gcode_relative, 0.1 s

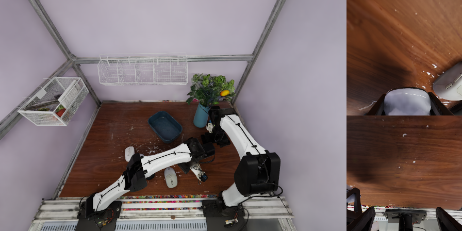R 267 -278 142, -11 -1 -99, 8 -100 0, 83. L 195 -134 64, 11 9 -99, -65 76 0, 55. Camera -46 -59 798, 63 0 -78, -1 -100 0

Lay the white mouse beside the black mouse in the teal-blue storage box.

T1 G91 G1 X0.6 Y13.5 Z1.3 A0.2 B-0.2 C-0.1 S84.3
T2 G91 G1 X-1.5 Y6.8 Z3.3 A0.7 B-0.1 C-1.3 S35.7
